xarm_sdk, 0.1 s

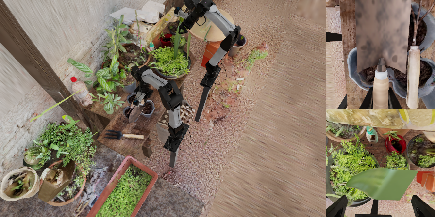R 273 -307 314, 47 3 -88, 2 -100 -2, 95. L 283 198 125, -1 21 -98, 100 4 -1, 22. Camera -176 762 1361, 23 -41 -88, -87 -49 0
right.set_servo_cartesian([273.1, -306.8, 314.1, -178.9, -28.1, 0.9])
right.set_gripper_position(850)
left.set_servo_cartesian([282.6, 197.6, 124.6, -179.6, -11.9, 92.3])
left.set_gripper_position(196)

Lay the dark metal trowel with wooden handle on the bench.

left.set_servo_cartesian([282.8, 193.2, 123.6, -179.7, -11.9, 89.7])
left.set_gripper_position(0)
